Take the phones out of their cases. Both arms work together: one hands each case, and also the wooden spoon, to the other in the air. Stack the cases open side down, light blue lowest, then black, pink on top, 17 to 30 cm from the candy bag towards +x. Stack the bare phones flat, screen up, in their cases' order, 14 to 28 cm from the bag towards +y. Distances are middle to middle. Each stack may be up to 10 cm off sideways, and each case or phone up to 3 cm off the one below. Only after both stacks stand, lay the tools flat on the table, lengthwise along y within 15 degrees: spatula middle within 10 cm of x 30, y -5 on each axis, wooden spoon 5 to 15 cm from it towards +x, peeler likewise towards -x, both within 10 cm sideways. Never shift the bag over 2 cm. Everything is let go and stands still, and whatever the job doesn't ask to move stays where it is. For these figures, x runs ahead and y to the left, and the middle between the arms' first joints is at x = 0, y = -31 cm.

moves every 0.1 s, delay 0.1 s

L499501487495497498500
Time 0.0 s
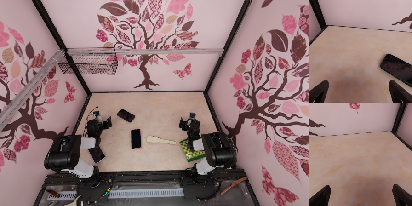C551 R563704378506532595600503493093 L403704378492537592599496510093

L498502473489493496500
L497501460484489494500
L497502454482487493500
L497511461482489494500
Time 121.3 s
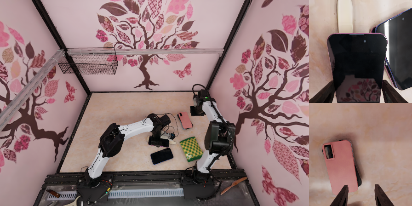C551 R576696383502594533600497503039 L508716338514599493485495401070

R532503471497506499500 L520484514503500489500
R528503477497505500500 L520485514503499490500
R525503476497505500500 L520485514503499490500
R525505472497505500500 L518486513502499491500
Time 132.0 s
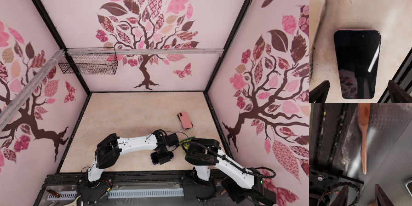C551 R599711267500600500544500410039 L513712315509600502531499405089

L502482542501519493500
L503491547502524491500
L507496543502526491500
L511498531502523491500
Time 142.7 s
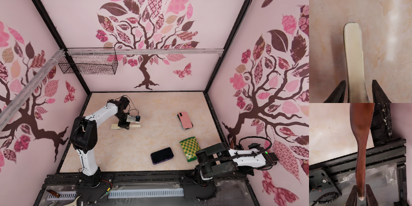C551 R615703292501600500598499478011 L448708363520598498500497400039

R496501524499488502490 L468494488501501496490
R497500531499485502490 L462495485501501496490
R497500522499490502490 L470495490501501496490
R495500523499490501490 L472499488502501496490
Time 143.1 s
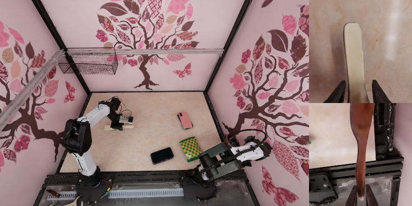C551 R615703301501600501600499493011 L436708360521598498503497400039

R493501526499488501490 L473504485501502496490
R491501534499485502490 L467508480501501496490
R493501523498490502490 L475503487501501496490
R490501524498490501490 L486511492502502497490
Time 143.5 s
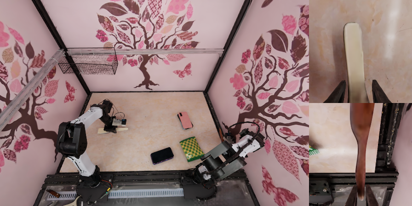C551 R613703311501600501600499508011 L426712355521598497506496400039

R486500527499488501490 L495520495503503496490
R483500534498485501490 L496529492502503496490
R481501535498485501490 L498525494502502497490
R479501534498486501490 L499519500502501497490
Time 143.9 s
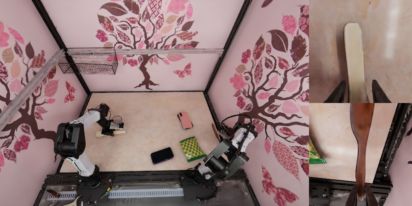C551 R609702322501600501597499523011 L424719352522598498504497400039

R476501533498486501490 L501516502502501497490
R482501522498490501490 L502514499500501497490
R480501521498491501490 L502513496499501497490
R476502521498490501490 L502510495498501497490
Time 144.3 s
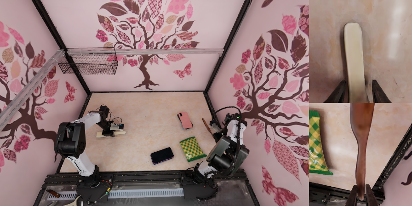C551 R603702333500600501593499537011 L424722354522598501504500400039

R471501527498488500490 L502510495498501497490
R476502520498490500490 L502509494498501497490
R476502518498492500490 L502509493498501497490
R473502517498491500490 L502508493497501497490
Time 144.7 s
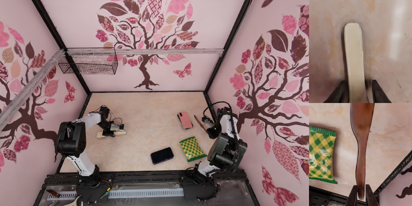C551 R594702341500600501587499549011 L424723354522598502504501400039

R467502521498489500490 L502507494497501497490
R473502516498491500490 L502506493497501497490
R473502513498492500490 L502505494498501497490
R470502512498491500490 L501505493498501497490
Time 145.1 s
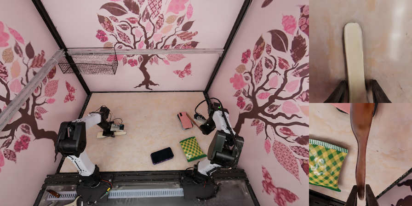C551 R585702349500600501580499560011 L424724354522598502503501400039

R464502515498489500490 L501505493497501497490
R470502511498491500490 L501505493497501498490
R470503508498492500490 L501504494497501499490
R467503507498491499490 L500503494
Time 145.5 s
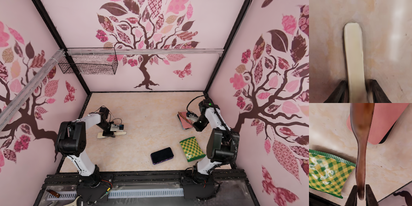C551 R574702354500600501572499569011 L424725354525597501503501400039

R461503508498490499490 L500503495
R469503506498491499490 L499502495
R471503503498492499490 L499502496
R468503502498492499490 L499502496
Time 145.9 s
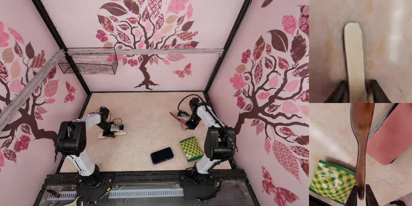C551 R562703357499600501564499577011 L425725354525597501503500400039

R462503502498490499490 L499502496
R468504500498492499490 L498501496
R470504498498492499490 L498501496
R468504496498492499490 L498501496
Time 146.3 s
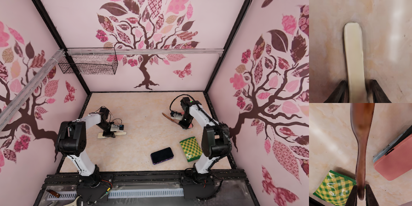C551 R550703358499600501555500584011 L425725353526597501503500400039

R461503496498490498490 L499501497
R467503495498492498490 L499501497
R469504493498492498490 L498501498
R470504490498492498490 L498501498
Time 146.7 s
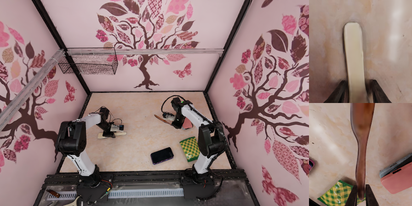C551 R537703358499600501545499589011 L425725353526597500502500400039

R464505489498491498490 L498501498
R470504490498492498490 L498501498
R473504489498493498490 L498501498
R477504488499494498490 L498501498
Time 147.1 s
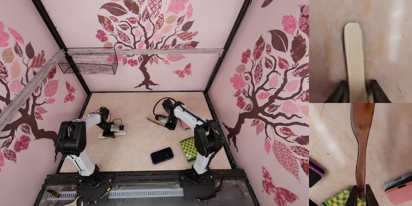C551 R526704356499600501535500594011 L425725353526597500502500400039

R477504488499494498490 L498501498
R478504488499494498490 L498501498
R483504491499495498490 L499501498
R488503493499497498490 L499501498
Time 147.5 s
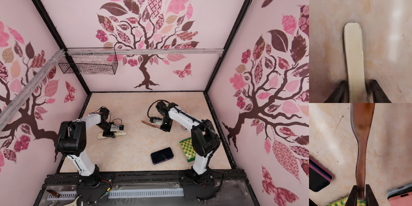C551 R518705353499600501529500596011 L425725353526597500502500400039

R491503493499497498490 L498501498
R492503493499498498490 L498501498
R494503493499498498490 L498501498
R494503493499498498490 L498501498
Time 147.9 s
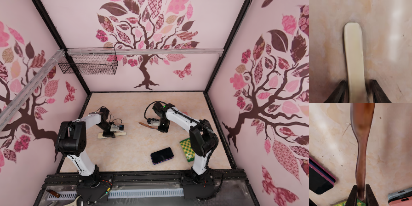C551 R515705351498600501526500596011 L425725353526597500502500400039

R494503494499498498490 L498501498
R494503494499498498490 L498501498
R497503495499498498490 L499501498
R500503496499499497490 L499501498
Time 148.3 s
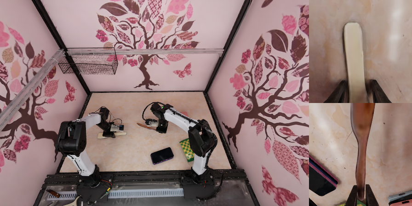C551 R512705350498600501524500597011 L425725353526597500502500400039

R502503497 L498501498
R503503497 L498501498
R503503496 L498501498
R503503496 L499501498
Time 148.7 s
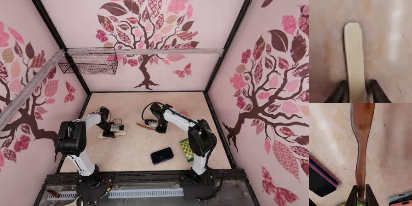C551 R512705350498600501524500597011 L425725353526597500502500400039

R504503497 L498501498
R504503497 L498501498
R504502497 L498501498
R503501498 L499501498
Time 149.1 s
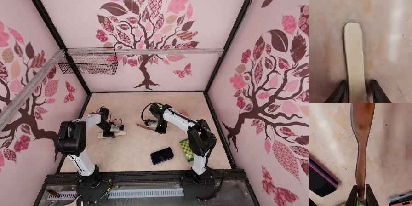C551 R512705350500600500524500597011 L425725353526597500502500400039

R502501498 L498501498
R502501498 L498501498
L498501498
L498501498
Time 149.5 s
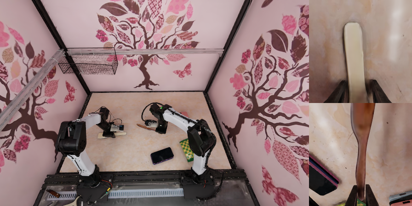C551 R512705350500600500524500597011 L425725353526597500502500400039

L498501498
L498501498499499501525
L499500498499499501525
L499497500500499501521
L499495511505499501500
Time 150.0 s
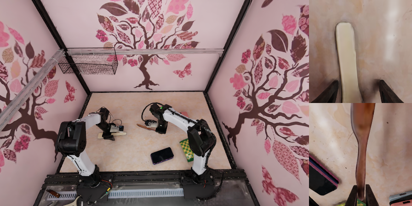C551 R513705349501600500524500597011 L425725351526597496502496400062

L498487513506499501500
L498478515507499501500
L496465515507498501500
L495453517507497500500
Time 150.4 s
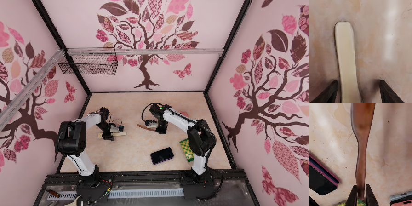C551 R513706349501600500524500597011 L424724349524597493502493400063

L482444516509489500500
L468443512509481501500
L472457508508483501500
L485470510507489500500
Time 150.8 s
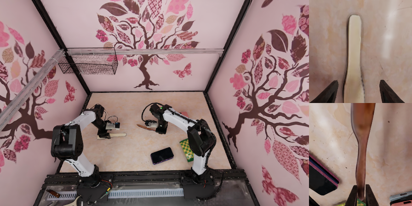C551 R513706349501600500524500597011 L416712349523597497515494401063

L498480514507495499500
L502482517509497499500
L501482520510498499500
L501482521510498499500
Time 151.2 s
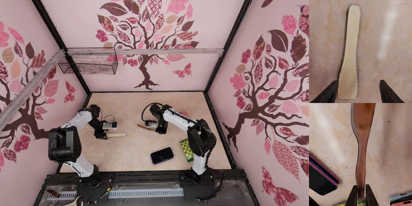C551 R513706349501600500524500597011 L415711347522597496518492402063

L501484519510499499500
L502488513508499499500
L502493508505499499500
L502497505503500499500
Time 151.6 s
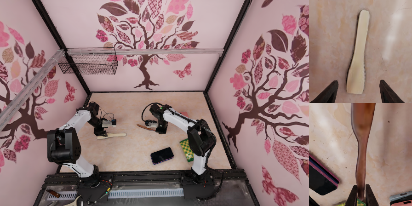C551 R513706349501600500524500597011 L415707351522598503519499402063

L502500503
L502500502
L502500501
hold
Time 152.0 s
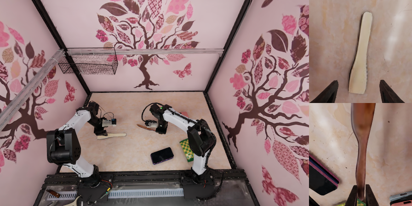C551 R513706349501600500524500597011 L415707352522597505519500402063

hold
hold
L487499495499492500489
L473497489498485501489
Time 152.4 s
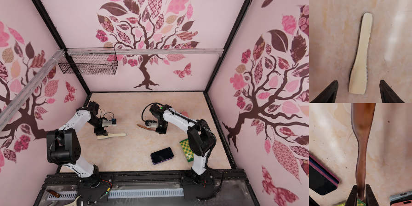C551 R513706349501600500524500597011 L415707352523597505520500402059

L473497488498484501493
L467498481497481501500
L467502474494479501500
L474505475493483501500
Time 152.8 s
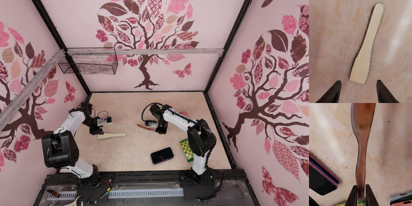C551 R513706349501600500524500597011 L405704351521597511537503407053

L471504472493480501500
L470504469493478501500
L465505462492474501500
L463504460492472501500
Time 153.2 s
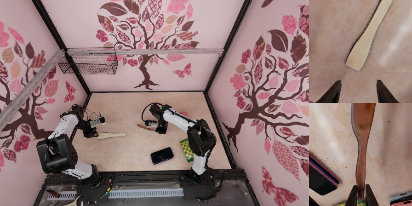C551 R513706349501600500524500597011 L396703345519597514557501418053

L467505458491472501500
L470506457491473501500
L473507456491472501500
L475507455491472501500
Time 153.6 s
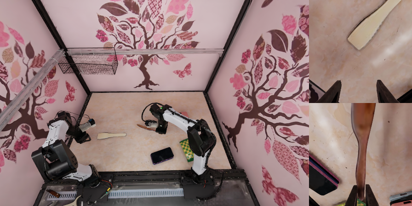C551 R513706349501600500524500597011 L385702335515597517578499437053

L478508454491472500500
L481508454491472500500
L483509454491472499500
L486509455491472499500
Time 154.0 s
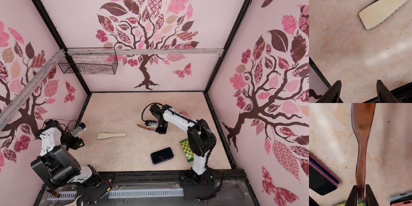C551 R513706349501600500524500597011 L378702324509598518593498462053

L487509455491472498500
L489509456491472498500
L491509456491472497500
L493509457491472497500
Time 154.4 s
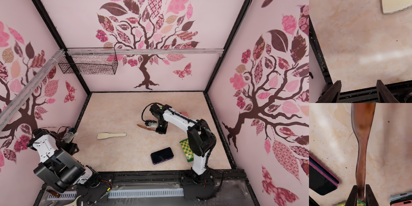C551 R513706349501600500524500597011 L372702313505598518600497491053

L495510457491472497500
L497510458491472496500
L498510458492472496500
L499509459492472496500
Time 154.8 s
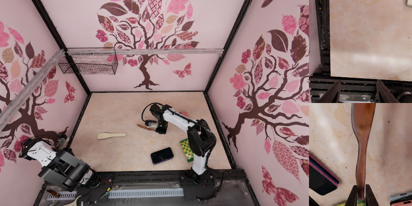C551 R513706349501600500524500597011 L368702303501599516598496520053

L501509460492472496500
L502509461492472495500
L503510461493472495500
L503510461493471495500
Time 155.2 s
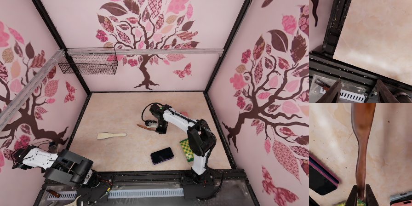C551 R513706349501600500524500597011 L366702293497599514588496547053

L505509461493472494500
L505508462493472494500
L507508463494472494500
L508508463494472494500
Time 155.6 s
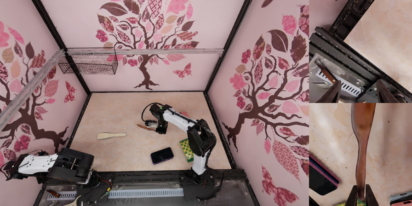C551 R513706349501600500524500597011 L365702283495599511571495571053

L509508464494472494500
L511508464494472494500
L513507465495472494500
L515507465495471493500
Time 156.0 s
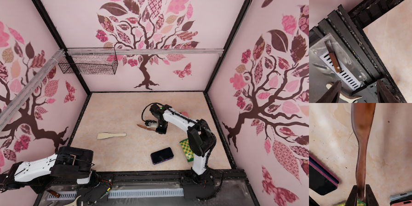C551 R513706349501600500524500597011 L365703273494599508547496588053

L517507466495471493500
L518507467496472493500
L519507467496472493500
L521507468496472493500
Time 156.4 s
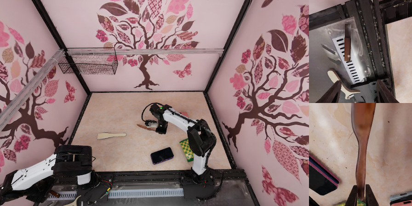C551 R513706349501600500524500597011 L367703263493600505520496598053

L522507470496472493500
L524507471497472493500
L524511473497473493500
L523513477497476493500
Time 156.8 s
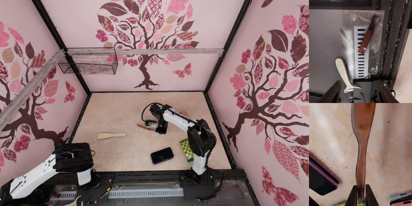C551 R513706349501600500524500597011 L371703254494600502491497600053

L521515482498481493500
L517513487498487493500
L514515490498490494500
L513517493498493494500
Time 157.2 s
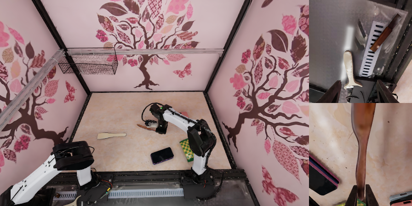C551 R513706349501600500524500597011 L374704251494600501476498597053

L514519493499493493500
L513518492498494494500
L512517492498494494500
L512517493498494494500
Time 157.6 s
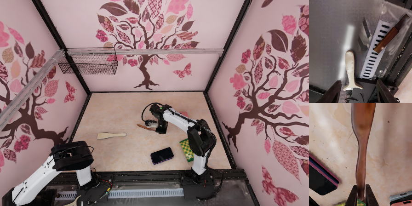C551 R513706349501600500524500597011 L375707250495600501471498596053

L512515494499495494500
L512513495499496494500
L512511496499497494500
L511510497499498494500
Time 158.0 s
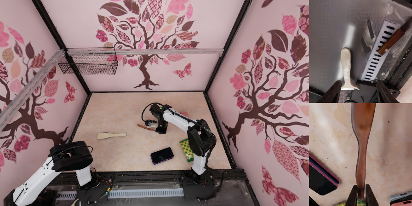C551 R513706349501600500524500597011 L375708249495600500469498595053

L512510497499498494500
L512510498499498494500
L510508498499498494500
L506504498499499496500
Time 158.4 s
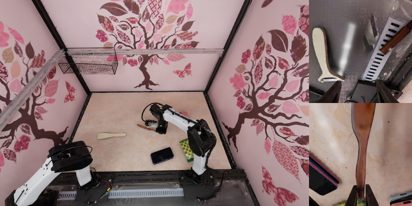C551 R513706349501600500524500597011 L377710248499600500467499595053

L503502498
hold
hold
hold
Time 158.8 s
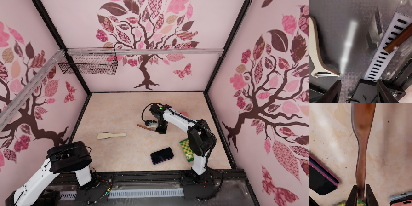C551 R513706349501600500524500597011 L378711248501600499467501594053

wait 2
L498500494500499503500
L497501487500498506500
L497502474499497510500
L495502468499499514500
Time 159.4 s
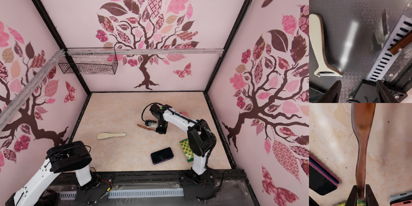C551 R513706349501600500524500597011 L379711244498600498461501592053

L493502474499502512500
L492500477498505512500
L492499480497506511500
L494498479497505511500
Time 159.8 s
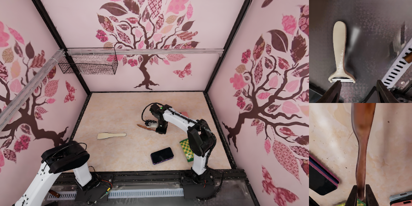C551 R513706349501600500524500597011 L380712235489599496458499591053

L495499481496504509500
L493499485497505508500
L493498488497505507500
L494498490498504507500
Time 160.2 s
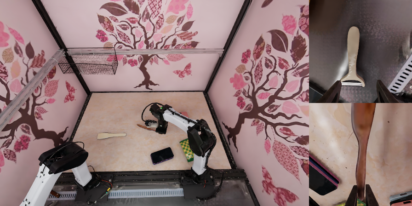C551 R513706349501600500524500597011 L381712230484599493457500590053

L495498490498504506500
L495498490498504506500
L495498490498504506500
L494497492498504506500
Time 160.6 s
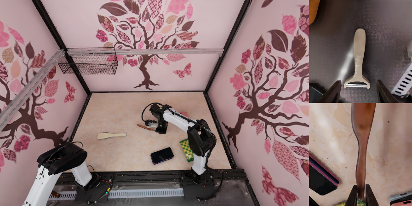C551 R513706349501600500524500597011 L382712228482598492457500590053

L493497495498504505500
L492497497498504504500
L492497498499504504500
L493497499499504504500
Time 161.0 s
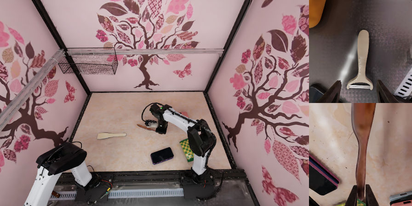C551 R513706349501600500524500597011 L382712227481598491457500590053

L493497499499503504500
L494497499499503503500
L495498499
L497498499
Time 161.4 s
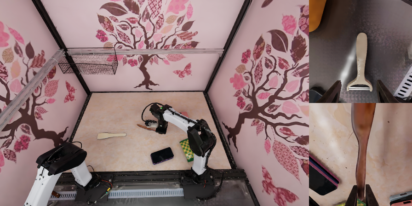C551 R513706349501600500524500597011 L381712227478597491459499591053

L498499499
hold
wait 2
L495508498
L491516497500500501500
